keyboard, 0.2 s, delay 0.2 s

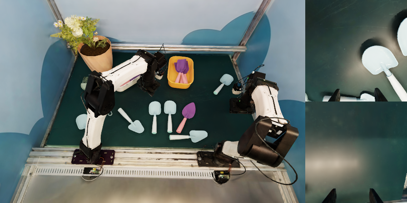R 431 700 394, 8 99 13, 100 -7 -5, 43. L -8 702 509, 2 100 5, 79 1 -61, 42. Camera 820, 1 84 54, 100 -2 0

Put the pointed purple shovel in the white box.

L> d50 f4 s40 i2 q2 l1 z8
